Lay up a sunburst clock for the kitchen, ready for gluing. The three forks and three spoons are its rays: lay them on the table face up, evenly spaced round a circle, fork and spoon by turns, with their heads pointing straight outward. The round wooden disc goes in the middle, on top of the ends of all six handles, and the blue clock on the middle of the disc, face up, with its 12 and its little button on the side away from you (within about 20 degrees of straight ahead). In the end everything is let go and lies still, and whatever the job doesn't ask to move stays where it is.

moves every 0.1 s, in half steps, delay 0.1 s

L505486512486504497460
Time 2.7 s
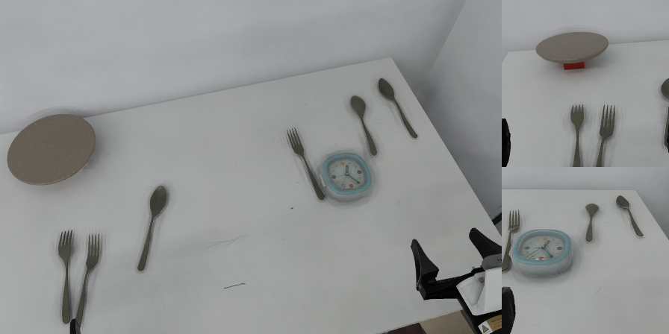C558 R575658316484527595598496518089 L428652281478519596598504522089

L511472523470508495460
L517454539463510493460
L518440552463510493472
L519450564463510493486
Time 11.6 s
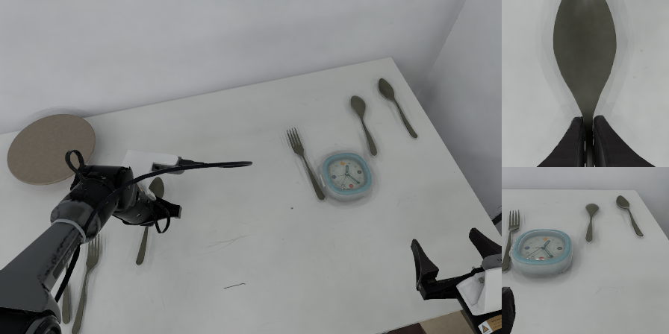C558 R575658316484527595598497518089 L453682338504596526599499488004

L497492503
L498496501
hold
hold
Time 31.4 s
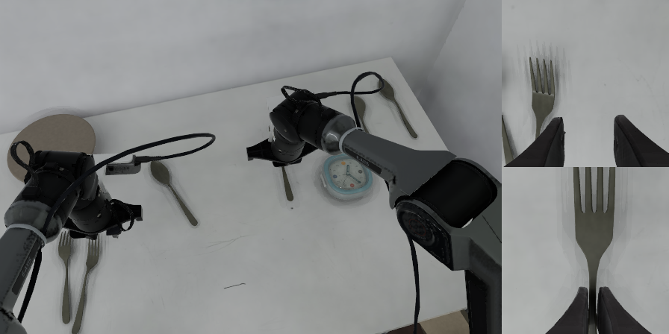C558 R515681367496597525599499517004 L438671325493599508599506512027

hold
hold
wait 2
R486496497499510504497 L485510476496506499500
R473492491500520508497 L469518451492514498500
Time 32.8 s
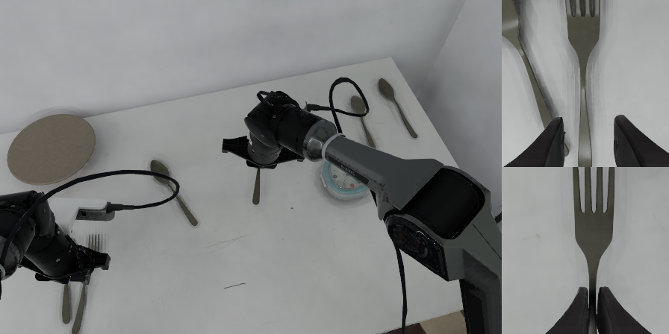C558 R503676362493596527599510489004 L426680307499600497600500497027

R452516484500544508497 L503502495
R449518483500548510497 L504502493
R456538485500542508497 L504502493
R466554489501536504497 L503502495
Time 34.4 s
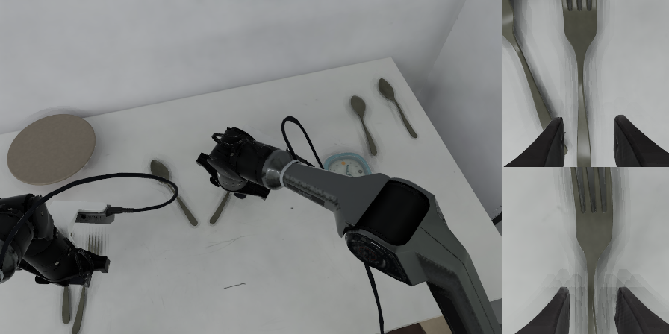C558 R491689357495596529588518456027 L427680306501600497600499496027

R509514504
R508510502
R506506501
R503482503
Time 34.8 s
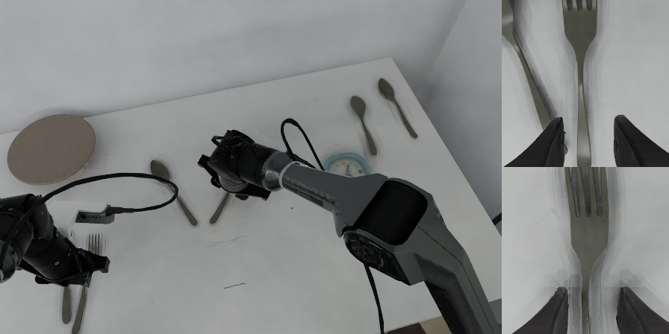C558 R492691357496596529588517456027 L427680306501600497600499496027

R503460503
R503460503
R501450502
R500444500
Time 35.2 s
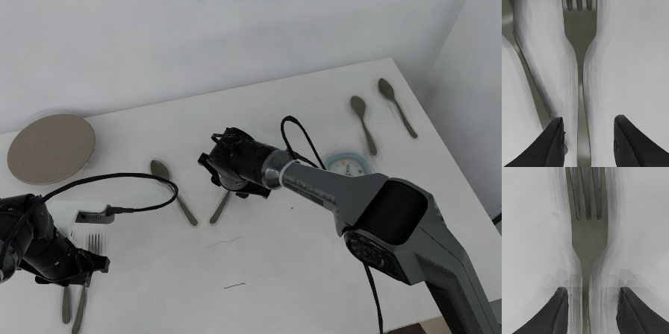C558 R492688358498596529588516456027 L427680306501600497600499496027

R500442500
R500446498
R500454498
R500458498
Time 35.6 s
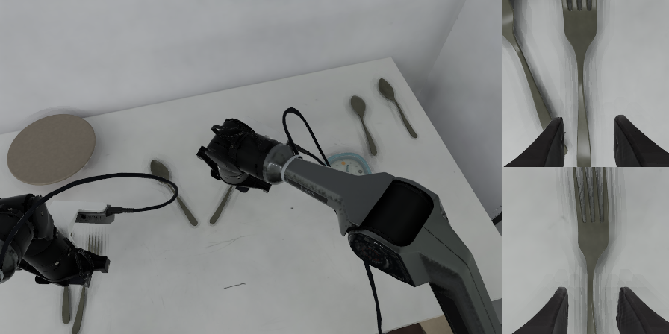C558 R492683358498595530588516456027 L427680306501600497600499496027

R499460498
R499460498
R499458498
R499464498
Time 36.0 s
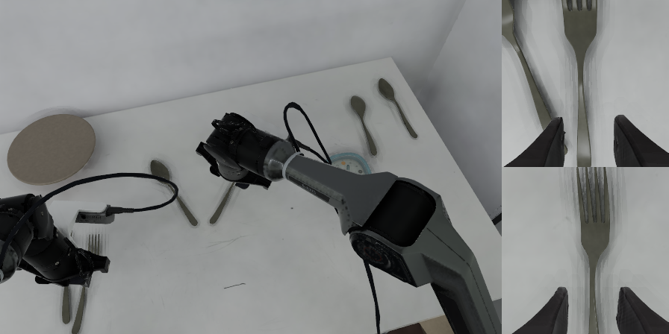C558 R492681358498596530588516456027 L427680306501600497600499496027

R499470498
R499474498
R499476496
R499476498
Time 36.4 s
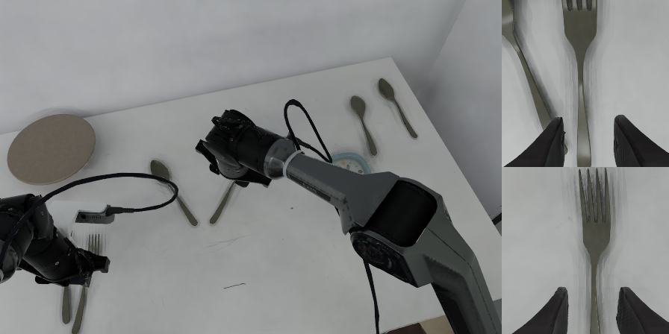C558 R492679358498596529588516456027 L427680306501600497600499496027

R499482498
R500490500
hold
hold
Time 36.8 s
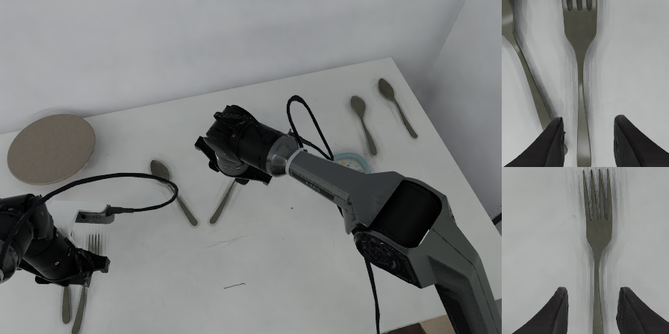C558 R492677358497596529588517456027 L427680306501600497600499496027

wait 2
L497520505502500500500
L496540509504500501500
L495548511
L496550509504502501500
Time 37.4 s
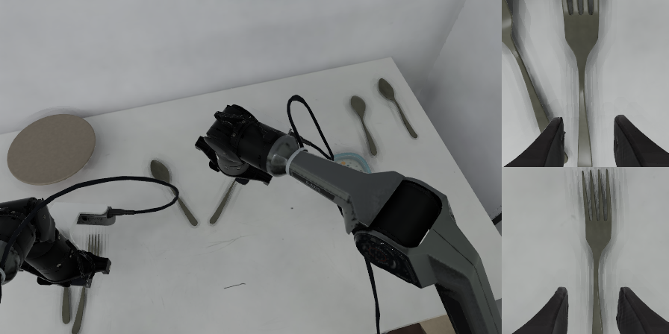C558 R492677358497596529588517456027 L426685307500600498600500496027

L496540507
L497532505
L499528506
L499526504
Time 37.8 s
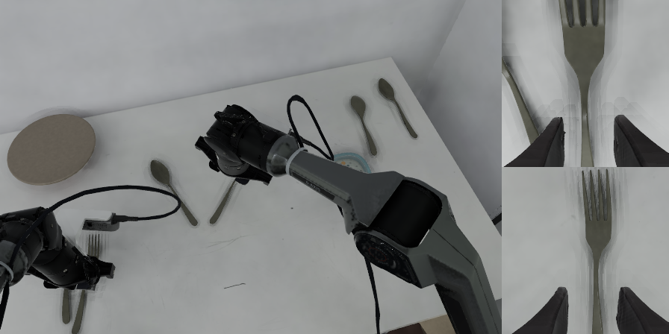C558 R492677358497596529588517456027 L426689308500600499600500496027

L498518501
L500512502
L500506502500500500473
L500506502500500500473
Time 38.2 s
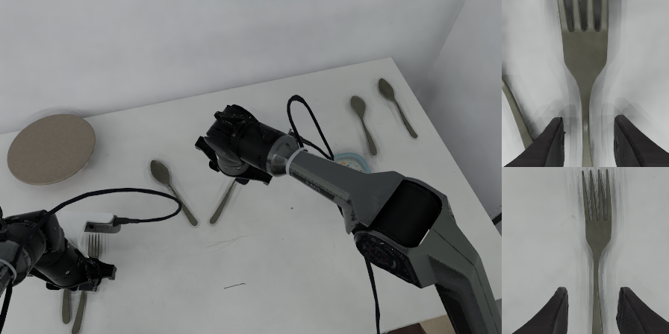C558 R492677358497596529588517456027 L426691308500600499600500496009

L500506502500500500488
L500506500
L500506500
L500504502
L500488502
L500470502
L500438500
L500410500
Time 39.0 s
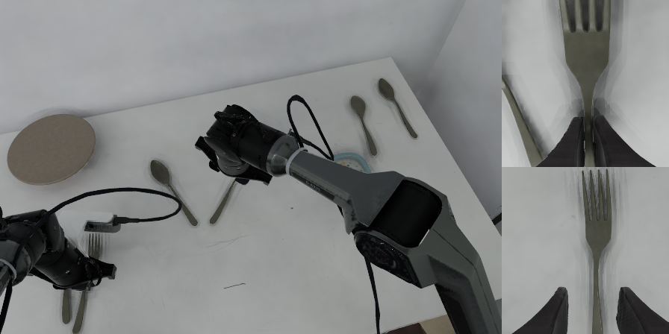C558 R492677358497596529588517456027 L426689308500600500600500496005

L499424498
L499452496
L497476495
L497484497
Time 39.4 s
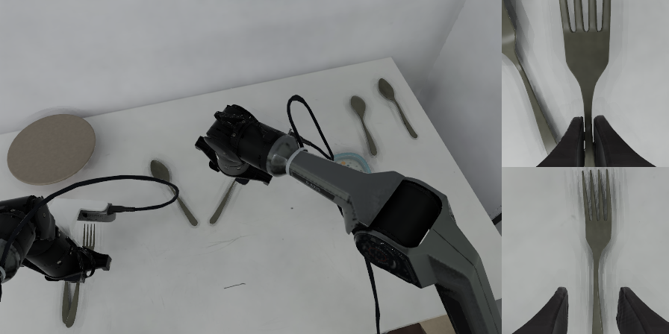C558 R492677358497596529588517456027 L426682309500600500600500495005

L497484497
L496484499
L496486499
L496490499
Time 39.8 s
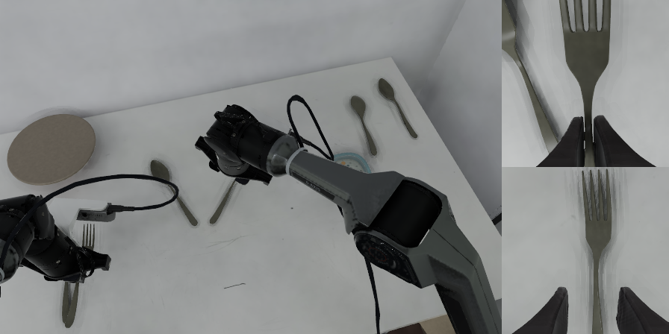C558 R492677358497596529588517456027 L427680309501600500600499495005

L496496499
hold
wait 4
R526494511501492496500 L510496500500510500496
R554488522499486494500 L521492499501522502496
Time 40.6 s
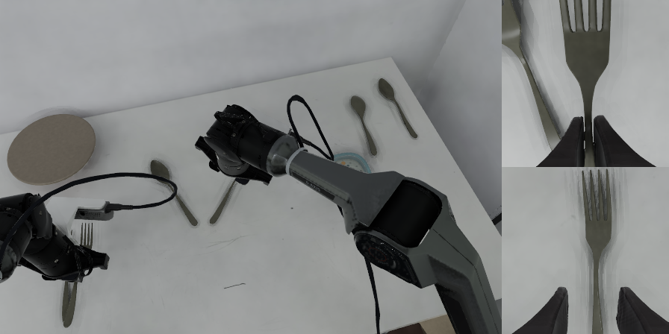C558 R494676359497596529589516458027 L426679308500600500600500495005

R575484531498482491500 L529490499501530502496
R556492524499486494500 L525494498502526500496
R557498520498484493500 L526496496500526500496
R561502521498482493500 L528498495500530500496
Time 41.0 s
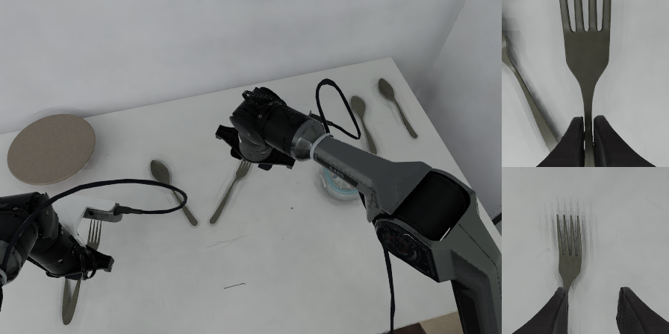C558 R503673363497596529592513464027 L429677309499600502599501484005

R574502527498480493500 L535498492500534500496
R553504519497486495500 L527500492498526500496
R553506519497486495500 L527500492498526500496
R559508521497484495500 L531500493498530501496
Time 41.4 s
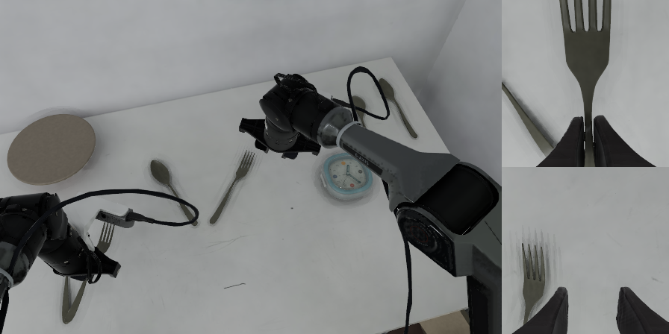C558 R515672367498596527596510473027 L433676309499600503595502468005

R572510526497480495500 L534498494500536502496
R553510519499486496500 L526500494500528500496
R552512521499486496500 L524502494498528500496
R556514522499484496500 L529502493498530501496
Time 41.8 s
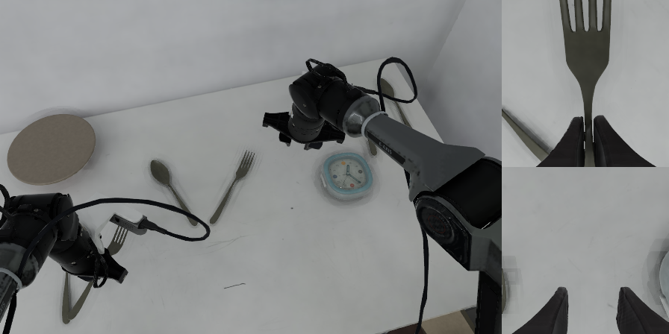C558 R526671372498596526598507481027 L437675309499600504589502454005

R571516528497482495500 L535502492498534501496
R551516519497488497500 L527502492498526500496
R551516519499488498500 L526502494500526500496
R554518522499486498500 L529502493500530500496
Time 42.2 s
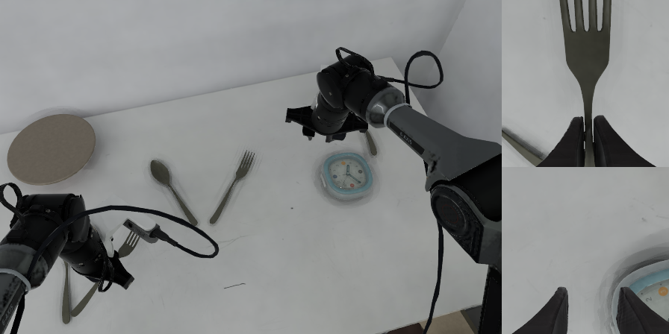C558 R535672375499597525599505487027 L440675309499600504583503444005

R567520527499482498500 L535502492498534501496
R549518520499488498500 L526504494498526501496
R549522520499488498500 L526504494498526500496
R554526522499486498500 L528502495500530500496
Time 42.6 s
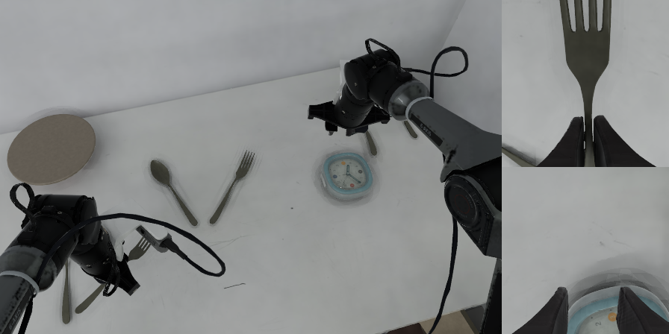C558 R547672380499597526600502496027 L444674308499600504573503432005

R567530527499484498500 L534502496500536502496
R549530520498488500500 L528504497498526500496
R547536520498488500500 L526504496498526500496
R550544521496486499500 L528502497500530500496
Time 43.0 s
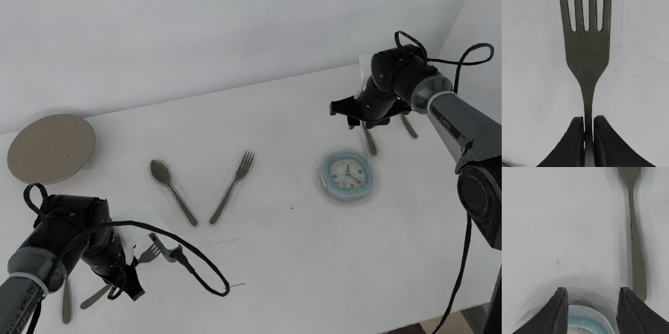C558 R556673384498596527600501503027 L448674308500600504564503423005

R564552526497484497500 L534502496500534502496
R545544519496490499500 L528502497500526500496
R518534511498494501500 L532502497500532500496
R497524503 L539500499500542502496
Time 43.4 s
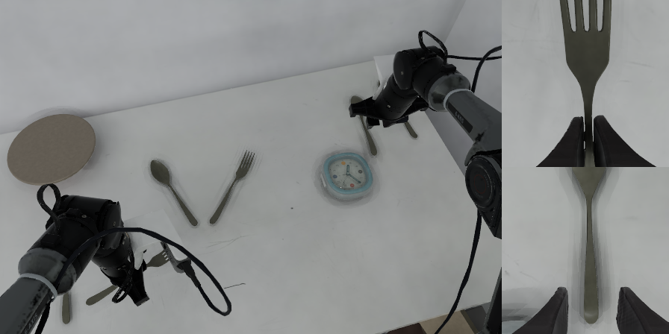C558 R565677387499597526599499510027 L452674307500600504549504413004

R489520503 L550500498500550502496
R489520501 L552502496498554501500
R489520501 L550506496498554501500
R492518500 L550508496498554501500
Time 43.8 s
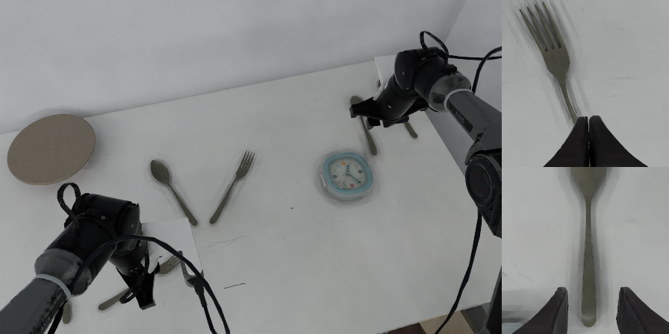C558 R565678387498597526599500510027 L460673307500600505523505403000

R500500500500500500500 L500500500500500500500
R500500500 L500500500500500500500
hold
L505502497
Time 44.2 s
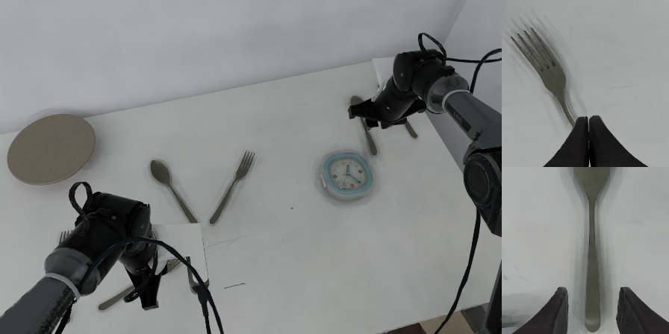C558 R564679387497597526599500510027 L460673308500600505521505402000

L505502497
L494508501498490500527
L481512503497474497527
L474518506495464497518
L474522506494464499500
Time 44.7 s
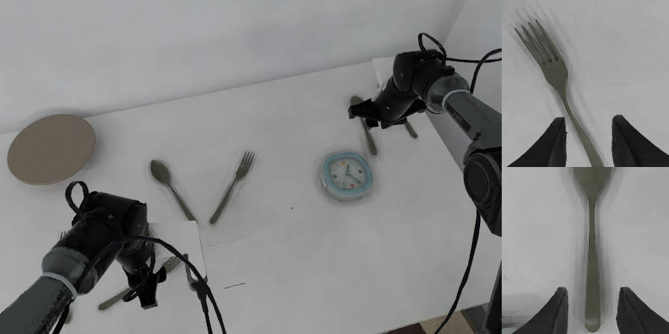C558 R564679387497597526599500510027 L458673308500600505531505405027

L483524504494468499500
L489522503495474497500
L489522503495478497500
L491522504495482497500
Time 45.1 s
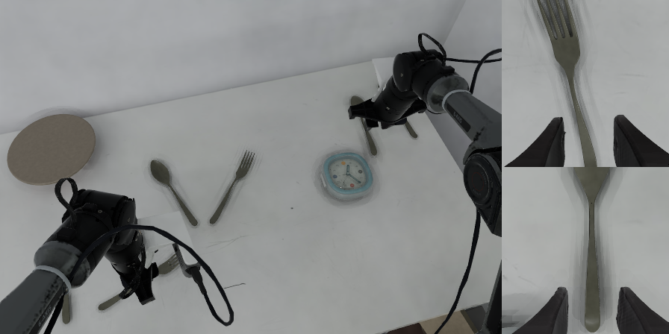C558 R564679387497597525599500510027 L454675309499600502545502411027

L493522504495482497500
L493522504495482497500
L497516503497486497500
L503512505499492498500
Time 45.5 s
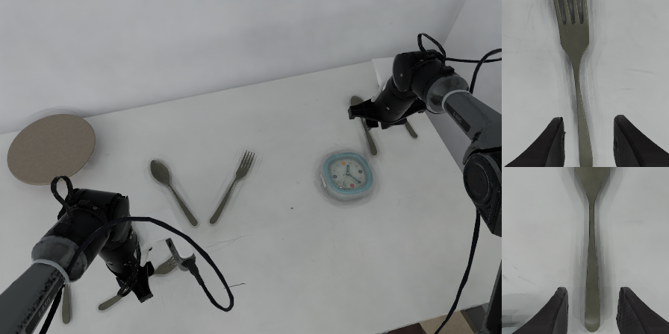C558 R564679387498597525599500510027 L452677309499600499554500416027

L505508503
L507508504
L507508504
L507508504
L505506503
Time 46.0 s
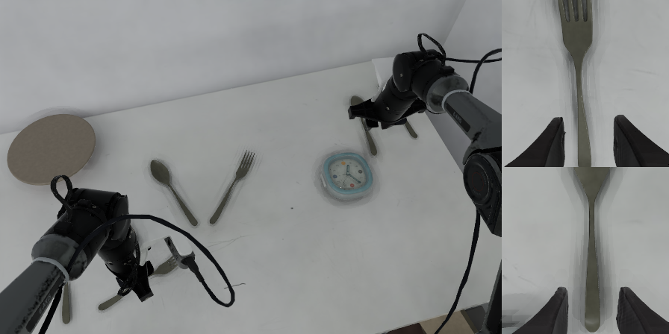C558 R564679387498597525599500510027 L452678309499600499554499416027

L503504503
hold
hold
hold
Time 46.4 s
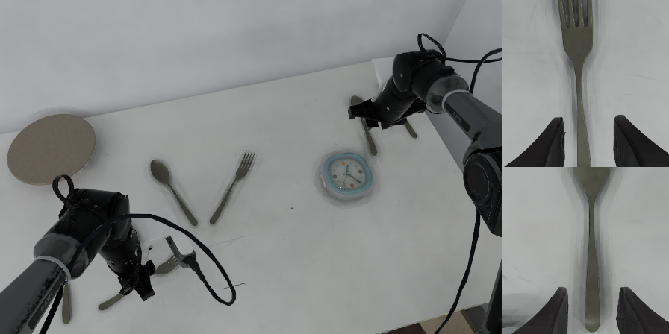C558 R564679387498597525599500510027 L452679309500600499555499416027

hold
L500522502
L499546504
L498556501
L499558498
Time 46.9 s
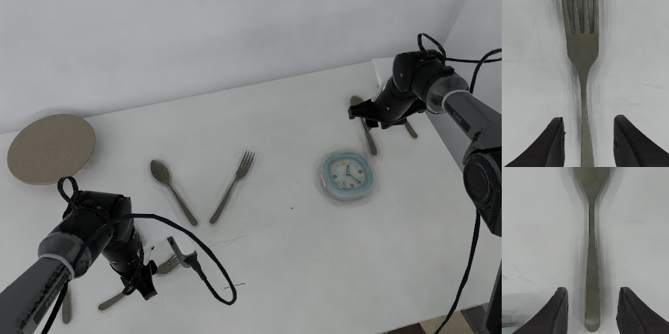C558 R564679387498597525599500510027 L452684310500600499555499417027

L499544498
L499534498
L497528495
L497526495
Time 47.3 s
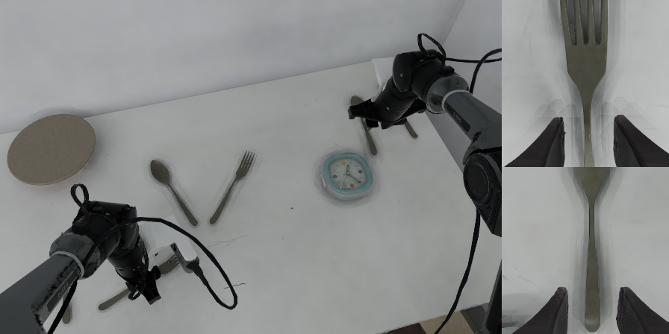C558 R564679387498597525599500510027 L452690310500600499555500417027

L498518493
L498510493
L498504493498502500473
L498502493498502500473
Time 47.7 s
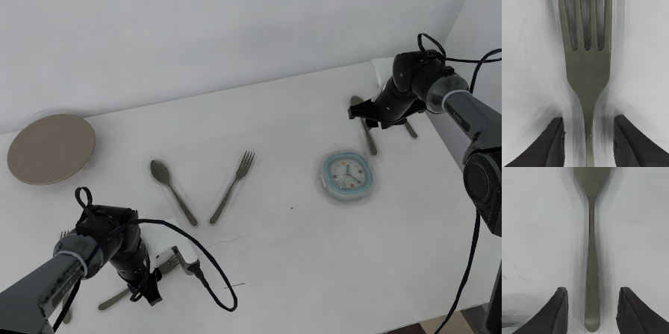C558 R564679387498597525599500510027 L452692311500600500555500417013

L498502493498502501488
L498502493
L498502493
L498502493
L499484496
L499468496
L499436498
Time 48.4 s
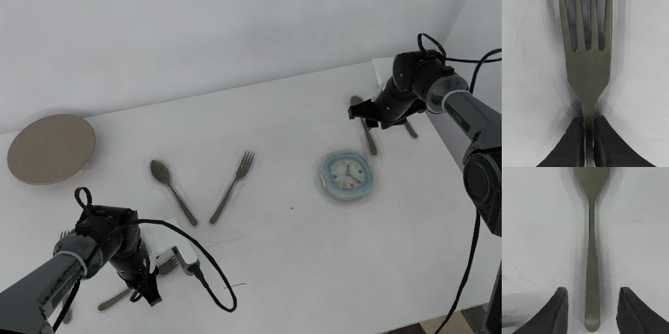C558 R564679387498597525599500510027 L452690310500600498555499416005

L498410500
L499426504
L499456504
L497480503
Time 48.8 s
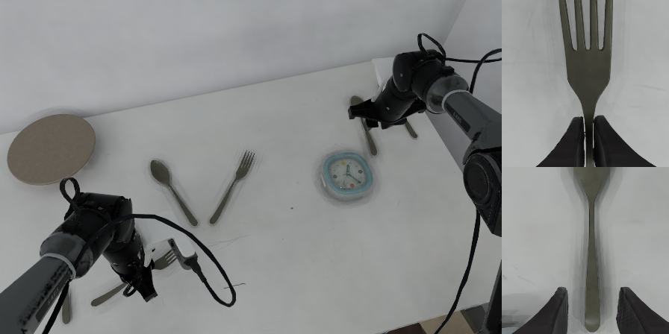C558 R564679387498597525599500510027 L452682310500600498554499416005

L497486503
L499486506
L499486506
L499488506
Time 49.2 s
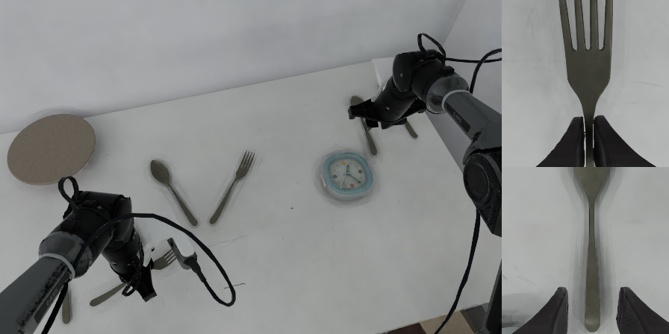C558 R564679387498597525599500510027 L452681310500600499554499416005

L499492504
L500496502
hold
hold
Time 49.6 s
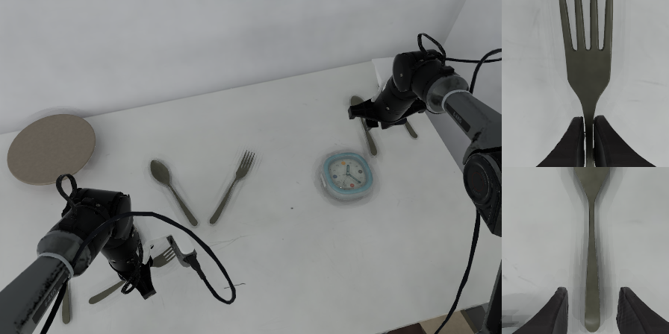C558 R564679387498597525599500510027 L452680310500600499555499416005

hold
R498502500498500501500 L515494498502516499496
R496506499 L530488495504532499496
R496504499 L541488494504544499496
R496504499 L549488492502550500496
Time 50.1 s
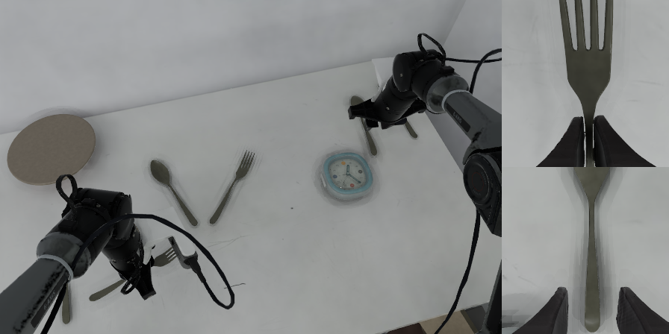C558 R564679387498597525599500510027 L456678310500600501542501409005

R496504499 L550492490502552500496
R498504500 L549492492502552500496
R498504500 L549494492502552500496
R498504500 L549494494502552500496
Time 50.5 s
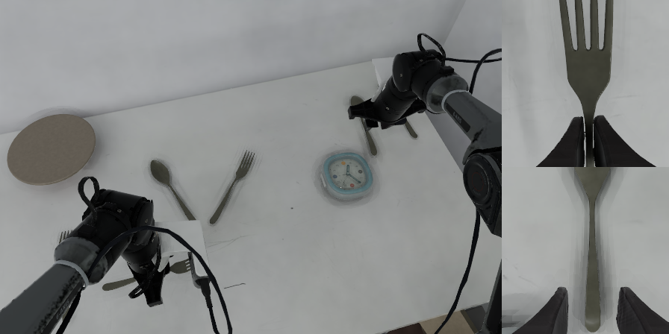C558 R564679387498597525599500510027 L463677308501600502516502401005

R498504500 L549496492502552500496
R498504500 L549498492502554500496
R498504500 L549500492501554502496
L549500492500552502496
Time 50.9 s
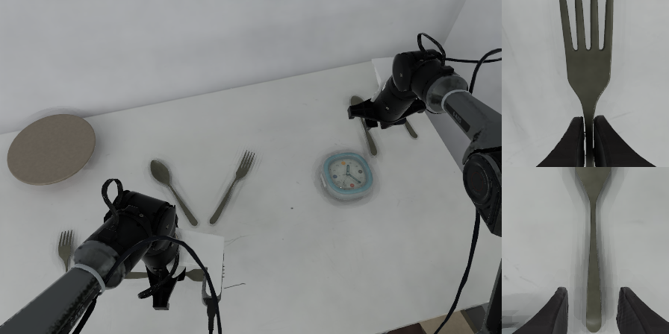C558 R564679387497597525599500510027 L470676308501600503492503400005

L549504492500552502496
L550506490498552501496
L550508490498552501496
L550510490500552502496
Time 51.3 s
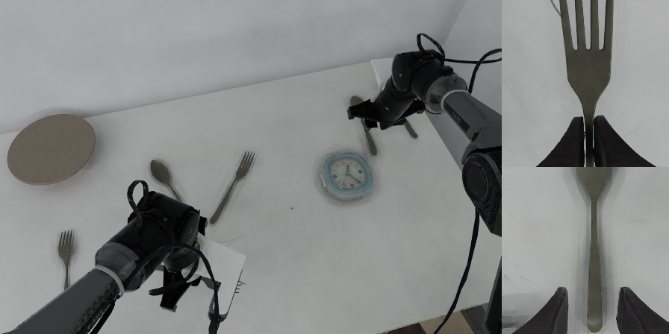C558 R564679387497597525599500510027 L478675306502600503462503408005

L552510488500552502496
L552512488499554504496
L552512490497554503496
L552514490497554503496
